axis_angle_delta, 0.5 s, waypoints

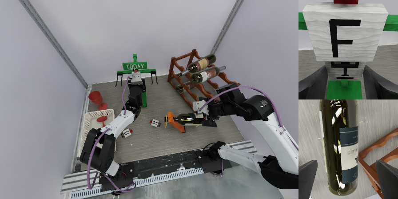R 186 -210 263, 32 47 -82, 95 -18 26, 87. L 480 104 260, 99 -10 1, -10 -99 1, 49. Camera -27 107 824, 53 -8 -84, -17 -99 -1

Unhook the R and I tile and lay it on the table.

right gripper: 8.8
left position: 0.0 0.1 0.2; rotation: -0.72 -0.48 0.51 0.3; gripper: 4.2
